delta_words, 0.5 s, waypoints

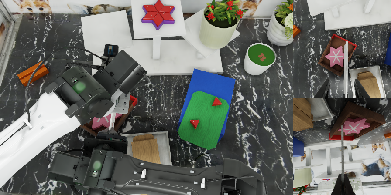R -101 680 236, 1 60 80, -99 -10 9, 3. L -96 606 307, -5 86 51, 99 10 -7, 39. Camera 836, -1 90 44, 100 1 0

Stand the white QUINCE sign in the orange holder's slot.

R left 4 up 4 away 3 tipaway 2 ccw 1 tipright 1 close 3 L right 3 up 2 away 2 tipaway 0 open 1
